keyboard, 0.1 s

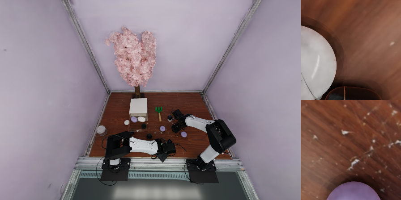R 216 859 378, -10 99 13, 79 1 61, 41. L 72 857 182, 12 99 12, 68 1 -74, 60. Camera 876, -1 77 64, 100 1 0

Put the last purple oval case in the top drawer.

R> a15 r20 s1 j1 x11
